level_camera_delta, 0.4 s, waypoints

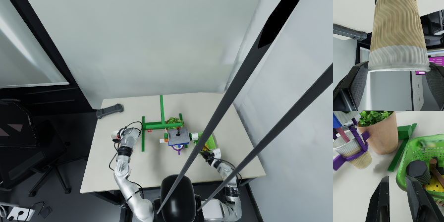R 221 915 389, -55 30 78, 83 28 48, 18. L -303 802 448, -70 64 32, -42 -1 -91, 66. Camera 1023, -1 78 62, 100 1 0

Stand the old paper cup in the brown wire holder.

R500500500500500500501 L497562496501498498498
